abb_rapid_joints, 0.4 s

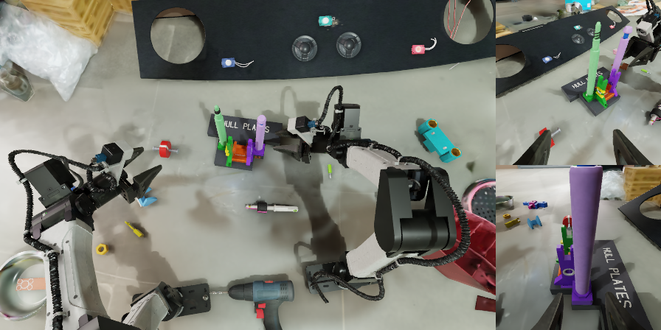R joints -6 104 50 1 -71 -52, 370 -112 120, 30 92 -26, 95 -31 0, 41. L joints 25 78 54 -34 66 56, 326 212 225, 58 -74 -34, -79 -61 0, 60. Camera 87 17 829, 30 -5 -95, -15 -99 0
T_ROB_R: MoveAbsJ [-6.4,104.4,50.3,0.6,-70.9,-51.9], vmax, fine, tool0;
T_ROB_R: g_MoveTo 40.5;
T_ROB_L: MoveAbsJ [25.0,78.1,53.9,-34.0,66.3,55.8], vmax, fine, tool0;
T_ROB_L: g_MoveTo 59.7;

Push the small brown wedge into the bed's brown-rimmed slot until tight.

T_ROB_R: MoveAbsJ [-11.0,89.6,37.4,6.4,-52.4,-37.2], vmax, fine, tool0;
T_ROB_R: g_MoveTo 29.0;
T_ROB_L: g_MoveTo 60.0;
